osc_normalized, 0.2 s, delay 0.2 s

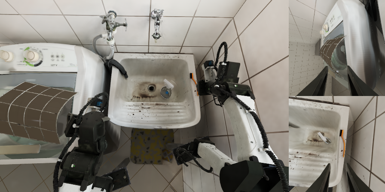R 281 -355 426, 46 -12 -88, -22 -98 2, 36. L 293 216 531, 76 45 -48, -20 -54 -82, 45. Camera 124 -1 1038, 30 -10 -95, -33 -95 0

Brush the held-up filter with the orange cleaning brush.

[0.005, -0.042, -0.078, 0.007, 0.000, -0.029, 0.22, 0.013, 0.020, -0.013, 0.115, -0.035, -0.044, 0.06]
